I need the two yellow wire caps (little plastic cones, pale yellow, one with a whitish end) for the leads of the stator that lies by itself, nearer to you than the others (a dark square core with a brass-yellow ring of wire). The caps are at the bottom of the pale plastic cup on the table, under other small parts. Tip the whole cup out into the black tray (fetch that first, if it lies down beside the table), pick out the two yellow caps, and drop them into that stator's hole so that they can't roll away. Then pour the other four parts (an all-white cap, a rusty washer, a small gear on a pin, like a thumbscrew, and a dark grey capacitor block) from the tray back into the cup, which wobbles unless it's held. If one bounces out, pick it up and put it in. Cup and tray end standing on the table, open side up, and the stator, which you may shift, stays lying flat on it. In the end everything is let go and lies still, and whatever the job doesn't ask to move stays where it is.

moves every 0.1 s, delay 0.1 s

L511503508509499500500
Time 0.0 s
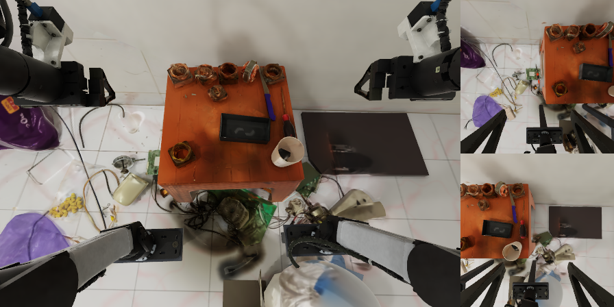C568 R571585320498588548600500504093 L426588315500588547600498504093

L522505515517497500500
L542514513523498500500
L554514512529497499500
L561517509530498498500
L561517509531497497500
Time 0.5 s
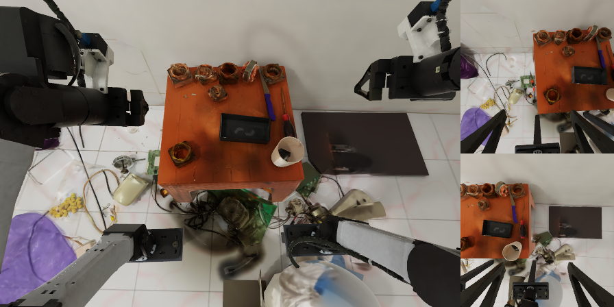C568 R571585321498588548600500504093 L445599314504579562600498495093

L563517510531497495500
L564516508531497493500
L566514505531497490500
L568510503531498488500
L569508499531499486500
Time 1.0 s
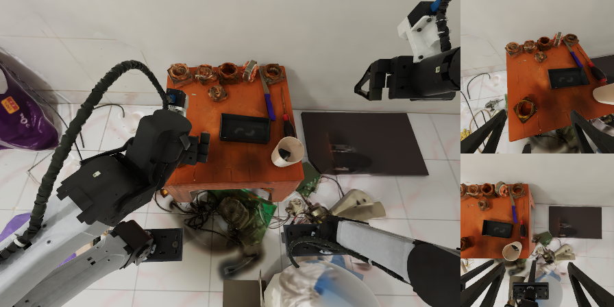C568 R571585321498588548600500504093 L480617309518556581598500478093

L571508495530499484500
L567509491527499484500
L564508488525500482500
L558503488523500482500
L555502486522501483500
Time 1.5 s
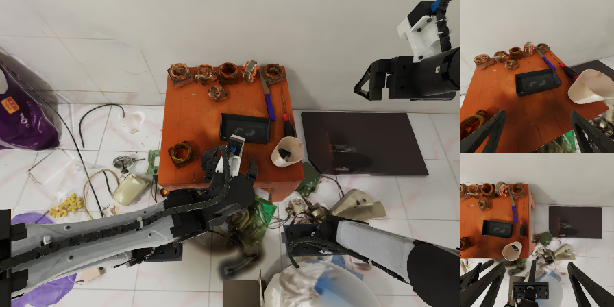C568 R571585321498588548600500504093 L505632302530536588594502467093

L553503485521502486500
L551505483520504488500
L550514486518504494500
L551518489516505497500
L542512503512502497500
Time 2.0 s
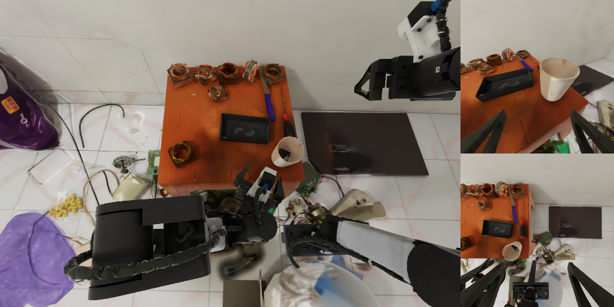C568 R571585321498588548600500504093 L527647294540519590590508458093

L530506515507500496500
L516495516505499495500
L507494511503499497500
L502498504
L501501501
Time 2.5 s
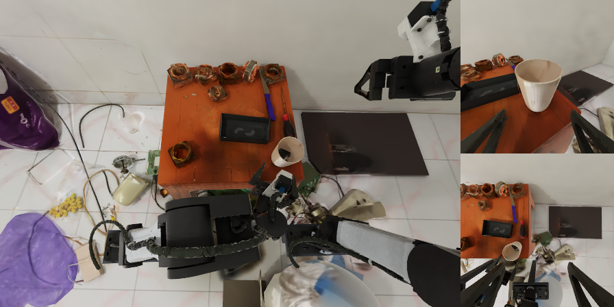C568 R571585321498588548600500504093 L534648298541512591591507458093

L501502501
L501502501
L501502501
L501502501
hold
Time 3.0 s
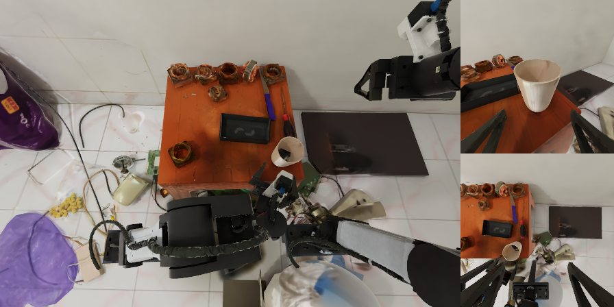C568 R571585321498588548600500504093 L534648298541512590590509458093

hold
hold
hold
L506505511499502501500
L513510521499503503500
L515512529499503503500
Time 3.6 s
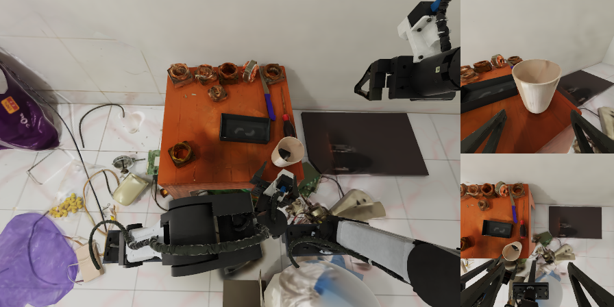C568 R571585321498588548600500504093 L536649301541512590590508458093

L515512529499502503500
L513511525499501503500
L511510523499500502500
L507508514
L503507505
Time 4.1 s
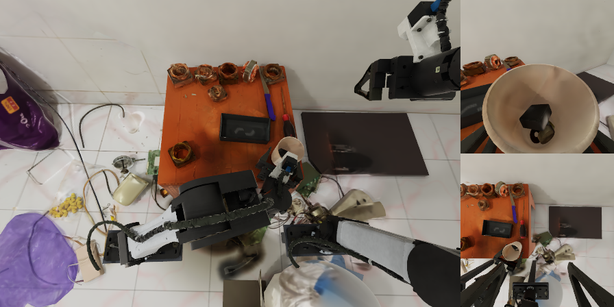C568 R571585321498588548600500504093 L540652313540512591591508459093

L501505499499502503460
L501504497499501502460
L500504498500501502472
L500504498500501502476
L500504498499501502476
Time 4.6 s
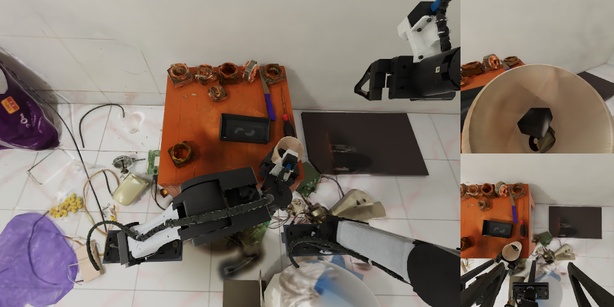C568 R571585321498588548600500504093 L541652313540512591591508458071

L500504498499500502476
L499504498
L499504499
L499504499
L499504499
L499504500
L498504500
L497494500498500505490
L496484499497500509490
L494470500496504512490
L493457501496508512490
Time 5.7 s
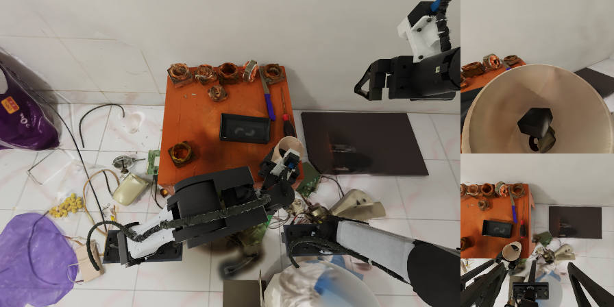C568 R571585321498588548600500504093 L539652313540520590589516457071

L482463511495518516490
L470477522494526522490
L451496529492528528490
L445505528491530530490
L446501520491530526490
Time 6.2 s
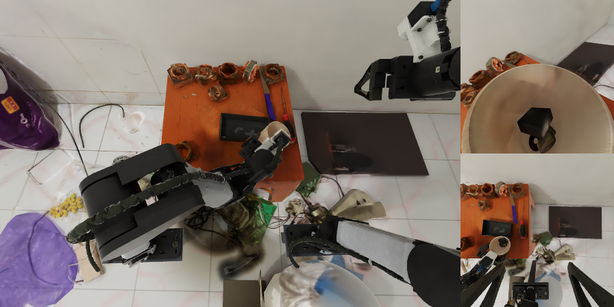C568 R571585321498588548600500504093 L521646324546544577571533438071

L446499516491530523490
L445496516491527520490
L444491519492524518490
L454483526497516513490
L463476529502510507490
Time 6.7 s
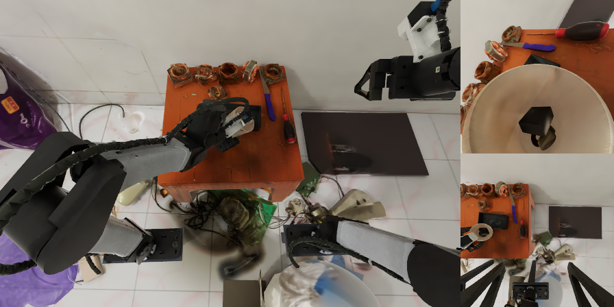C568 R571585321498588548600500504093 L491648336544570556546536419070

L486473520506508502490
L501471516509507498490
L508472513510506497490
L509472514510504495490
L508471515511503495490
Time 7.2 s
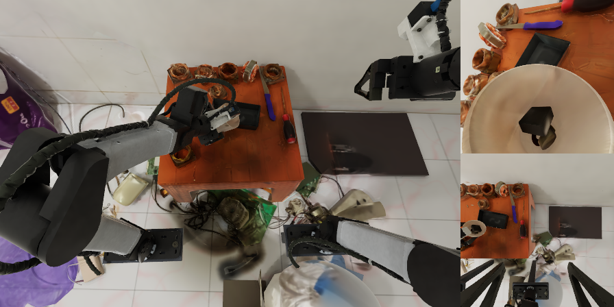C568 R571585321498588548600500504093 L488648336543574552540535416070

L508470517511502494490
L508472516511502495490
L506475513510501495490
L505482509507501496490
L502491504504500498490
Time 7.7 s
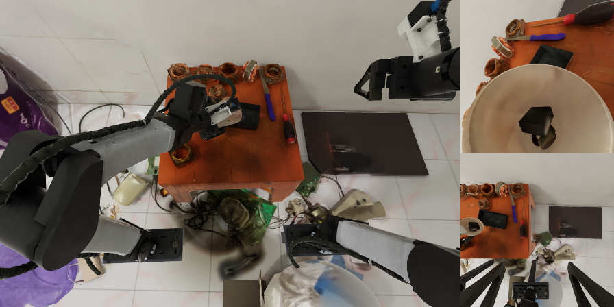C568 R571585321498588548600500504093 L490641340548567557540541418070

L501499502
L500502500
L499502499
L499503499
L499503498
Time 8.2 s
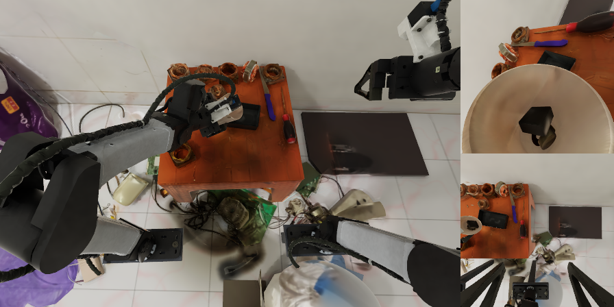C568 R571585321498588548600500504093 L490640341548565558540542419070

L499503498
L499503499
L499503499
L499503499
L499503499
L499503498
L499503498
L499503498
L499503498
L500503498
L492506510497504503490
L484510521496507506490
L475515532491510516490
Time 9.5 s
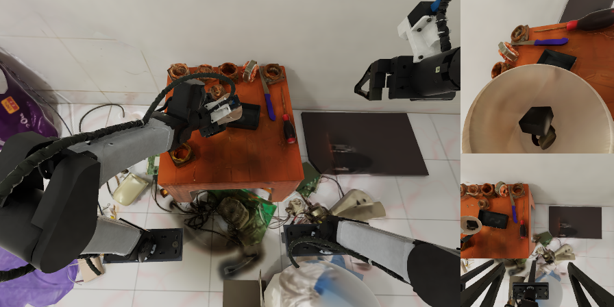C568 R571585321498588548600500504093 L486641346546568556538542418070

L471520534487513525490
L477519520486512534490
L479521504487509541490
L480523491487507544490
L484522488488507545490
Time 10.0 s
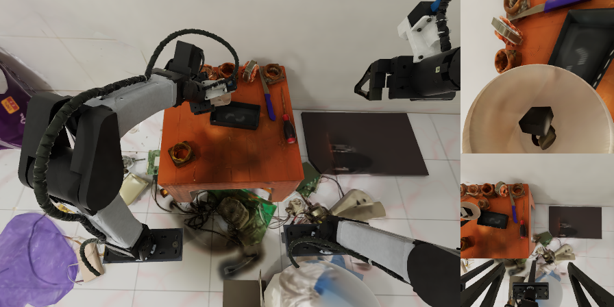C568 R571585321498588548600500504093 L480643357524585548516545412070

L487517491491504545490
L487512493494502546490
L491505494498501544490
L494501494501500543490
L492498494502499540490
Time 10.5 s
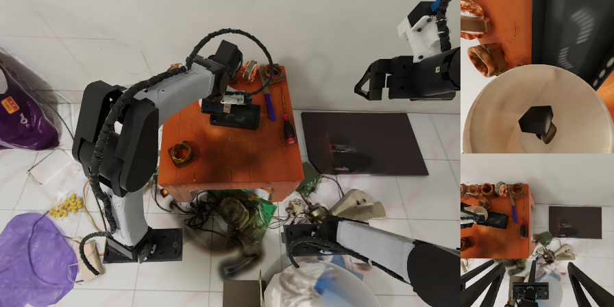C568 R571585321498588548600500504093 L483645357480586546486544411070

L489496495502499538490
L487494496502498536490
L486492496502498534490
L492494497502498528490
L497498497502499522490
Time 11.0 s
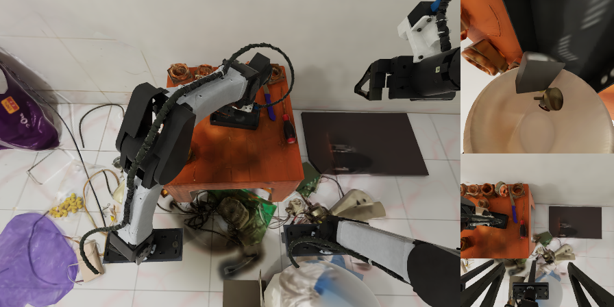C568 R571585321498588548600500504093 L484643357455574550471541414070

L496500497501499515490
L493502496499498511490
R489508511501497499460 L491503496498498508490
R479516522501493498460 L492504497498498507490
R461532532499487497460 L493497495495499496490
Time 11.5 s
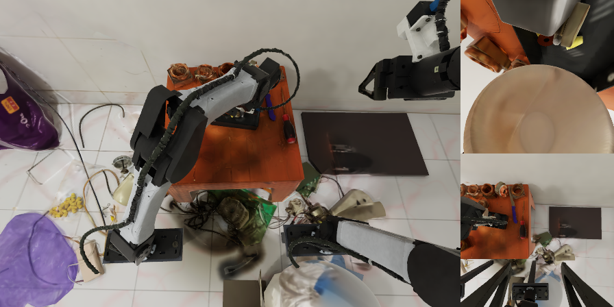C568 R569587322497588548600499507054 L485641358449569552467541415070

R450542537497484497466 L495488494492500485490
R442551538496482497477 L488481493494497471490
R440552536496482497493 L476470493498494461490
R439552533496483497500 L461473488501490458490
R439551531496483498500 L457483485502488458490
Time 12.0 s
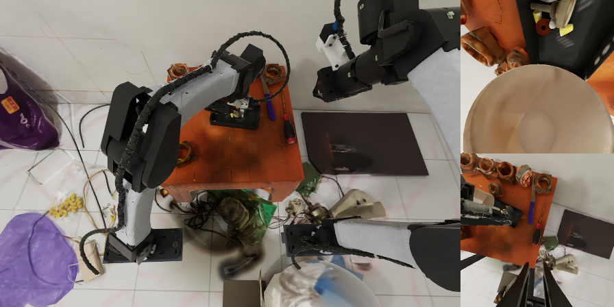C568 R542609335487592536593498538021 L473635353471584545491544411070

R438554527495483497500 L458498480501487459490
R438556523495483497500 L459504478500487459490
R440555517494483496500 L461502478501488458490
R442552515495483496500 L463496479503488457490
R452539513496486497500 L467490479506489457490
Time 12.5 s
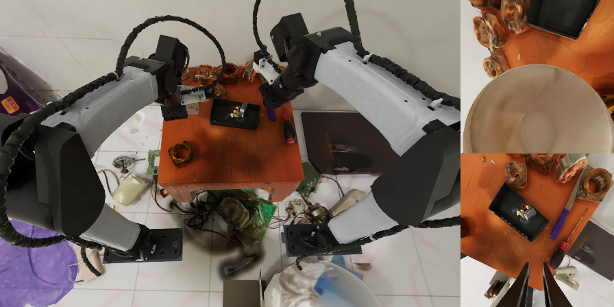C568 R520631341485596522582500557021 L450637343498591541528540413070

R461528513498489498500 L470488478508490457490
R477512509500494499500 L474486476510490457490
R489503505501497500500 L476483476512490458490
R496499502 L480479475515491458490
R498499502 L482476475517491459490
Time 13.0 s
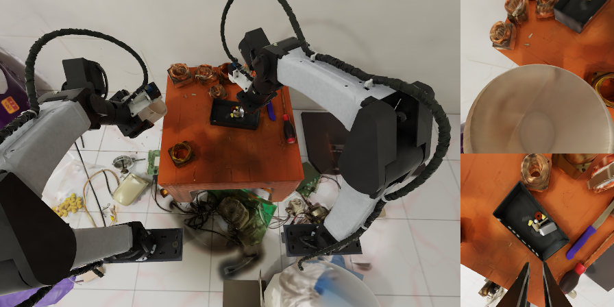C568 R511639344485597519578500563021 L428635330529579555567524430070

R498499501 L484473472519491460490
R498499501 L486471471520491461490
R498499501 L487471471521491464490
L487472472521490467490
R499502499 L491478477517492474490
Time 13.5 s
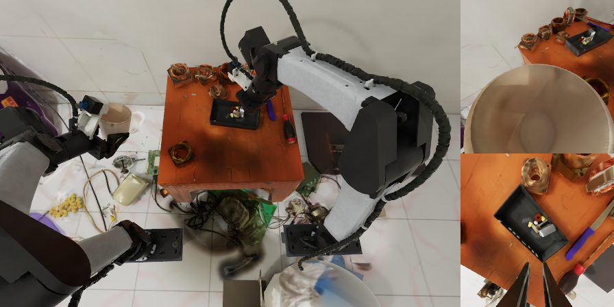C568 R510638344484597520577500564021 L415630319539554574586506450070

R500503498 L492484481513493480490
R500503498 L500486490510498487490
R501503498 L506489495507501490490
R501502499 L511491498506503493490
R500501499 L511493498505503493490
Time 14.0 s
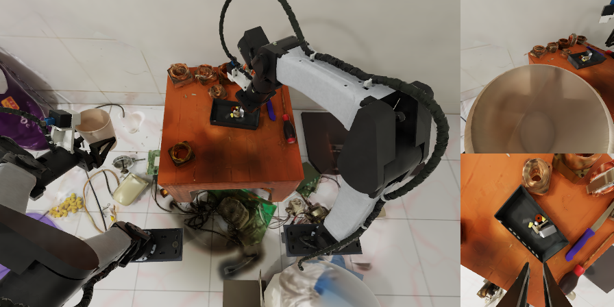C568 R510638344484597520577500564021 L411627315538543582591499458070

L510494498504503494490
L509494498504502494490
L508495498503502495490
L505496498502501497490
L503496499
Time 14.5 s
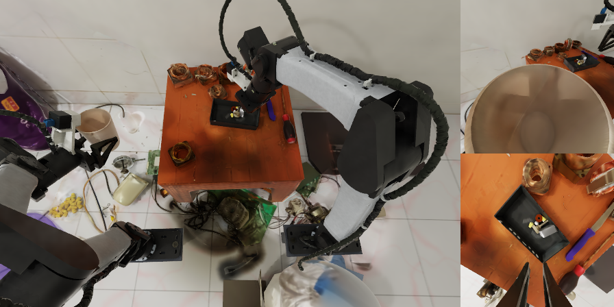C568 R510638344484597520577500564021 L413626314542539582590496456070

L501498500
hold
hold
hold
R499502500500490498506
R498504500499481495506
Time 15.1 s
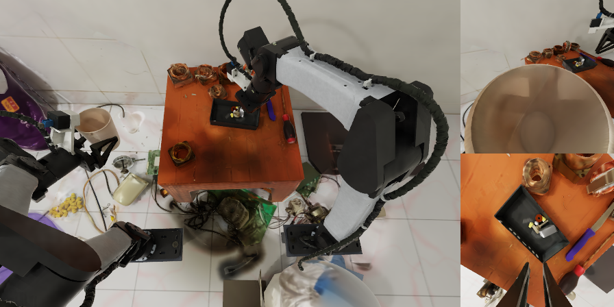C568 R510639344484597519574499567024 L414625314542538582590496456070

R495506503499472493500
R493507505499466492500
R492508506499464493500
R493508506498463493500
R492508507499468494500
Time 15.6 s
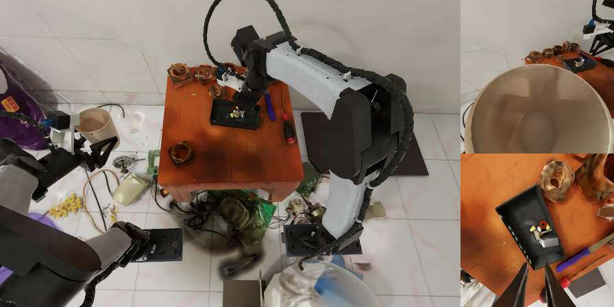C568 R506642349487598513544494590026 L414625314542538582590496456070

R490507508500472496500
R491513504499481497500
R493519502498487498500
R497516499498493499500
R498509499499496500500
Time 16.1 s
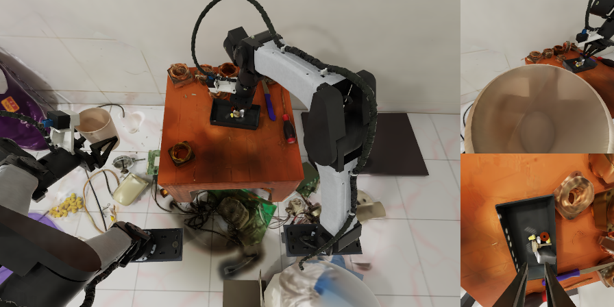C568 R504648351489599509525494597026 L414625314542538582590496456070

hold
hold
hold
hold
hold
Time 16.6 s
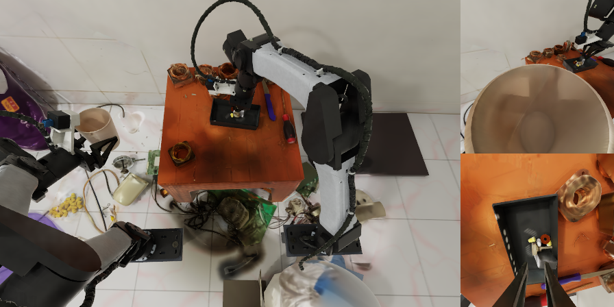C568 R503649352488599510524493597026 L413626314542538582590496456070

R501505497497496496500
R503510496495493491500
R501513497495493491500
R500515499496494492500
R502515499498497495500
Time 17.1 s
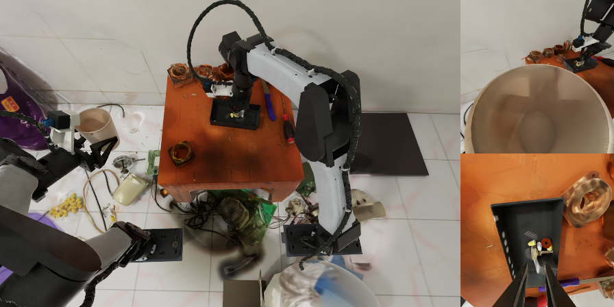C568 R502652352493600507517495598026 L413626314542538582590496456070

R502513502500498497500
R503511502500499498500
R503514500499500497500
R504513498498500497500
R504512498498500497500
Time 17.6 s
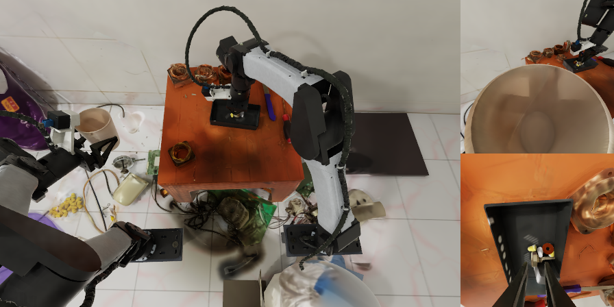C568 R502655352494600507515494599026 L413626314542538582590496456070

R504509498498500498500
R504507498
R504507498
R504507498
R503506498
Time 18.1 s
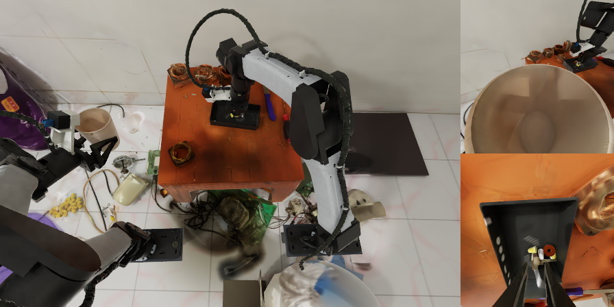C568 R502656352494600506515495599026 L413626314542539582590496456070

R503504499
R503502499
R502501500
hold
R501500500500501499473
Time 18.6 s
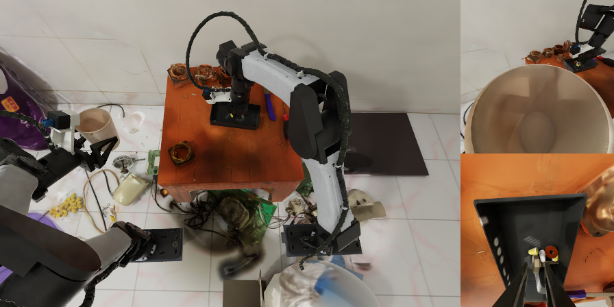C568 R502657352495600505515496599026 L413626314542539582590496456070

R501500500500501499473
R501500500500501500490
R501500500500501500492
R501500500500501500492
R501500500500501500492
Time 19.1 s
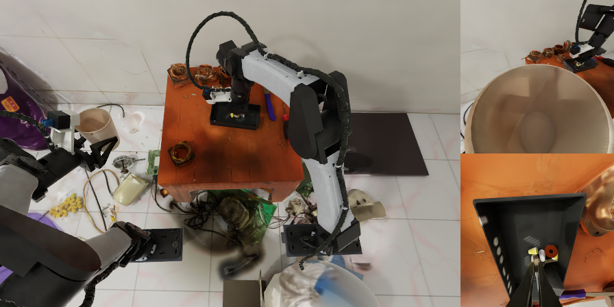C568 R502657352496600505515496599008 L413626314542539582590496456070

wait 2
R503489495498500498492
R505478491496500497492
R501470492496501498492
R494463496
R480472497500502501493
R469485493
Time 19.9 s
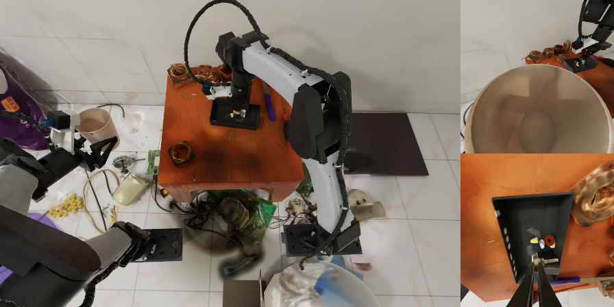C568 R501648352497600505517496599008 L413626314542539582590496456070

R461498491499500500493
R457503492500499501493
R468508498502499502493
R479511505504500503493
R492515504503501502493
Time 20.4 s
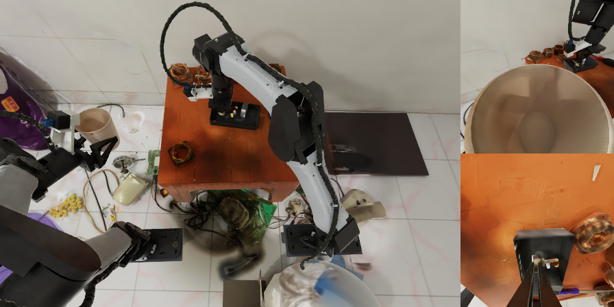C568 R488652349497600505514496599008 L413626314542539582590496456070

R498521501501501501493
R499514500
R496501504502501502493
R500500500500500500493
hold
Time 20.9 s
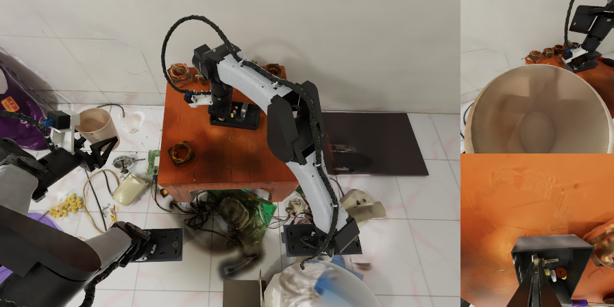C568 R489657348498600503514497599008 L413626314542539582590496456070

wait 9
R500499500500500500514
R500499500500500500513
R500500500500500500510
hold
hold
hold
hold
hold
R503491496498500499500
R507482491496500497500
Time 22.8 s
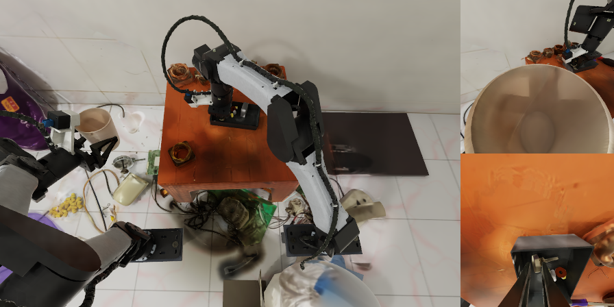C568 R490657348499600502514498599019 L413626314542539582590496456070

R505470493497500498500
R501460498
R499462502502507501500
R500468502502515502500
R502484502503528503500
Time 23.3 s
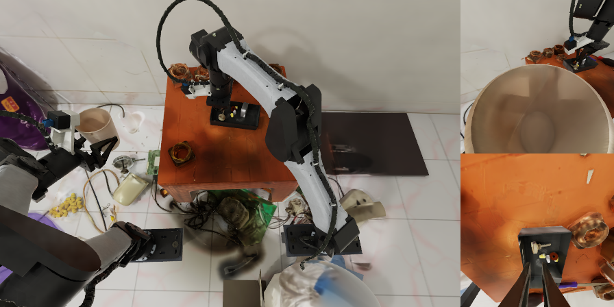C568 R489646348499600503522497598019 L413626314542539582590496456070

R500489508506538506500
R503491508508543507500
R503483509511545508500
R502474512513546510500
R502470514514546510500
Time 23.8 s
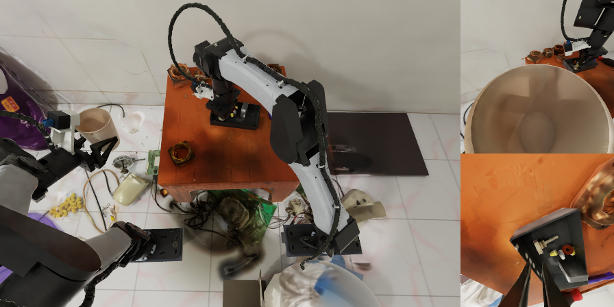C568 R493652345502600503561497579019 L413626314542539582590496456070

R503473514514546510500
R505477512513546509500
R507480511512546509500
R507479512512545509500
R506477513512541509500
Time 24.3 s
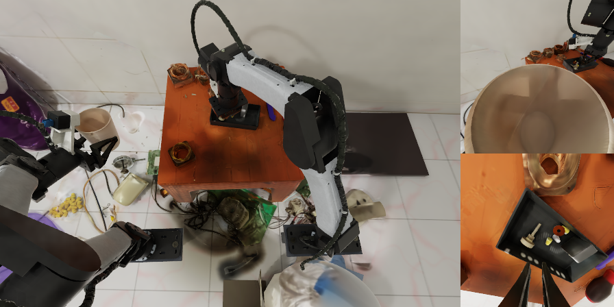C568 R496652344502600509593495537019 L413626314542539582590496456070

R505476513513536509500
R504485512511526507500
R504494510509518505500
R502493512508511504500
R500488512507507504500
